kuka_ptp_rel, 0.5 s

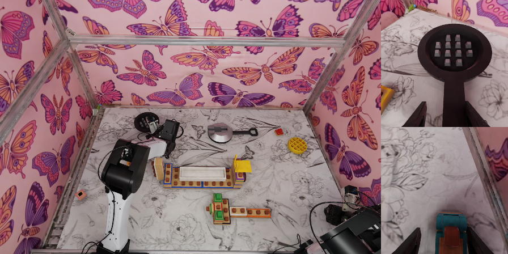R joints -65 75 26 -19 -25 -42, 172 -494 25, 53 -13 -84, -28 -96 -3, 57. L joints -20 124 77 -3 -42 -35, 516 239 50, 67 48 -56, 54 -84 -6, 48. Camera -116 71 879, 64 -1 -77, 0 -100 1

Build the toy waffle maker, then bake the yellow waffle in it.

R: PTP_REL {A1 0.97, A2 2.08, A3 -0.72, A4 3.44, A5 0.48, A6 1.06}
R: GRIP(57.3)
L: PTP_REL {A1 0.58, A2 1.45, A3 0.92, A4 0.95, A5 0.23, A6 0.27}
L: GRIP(49.2)
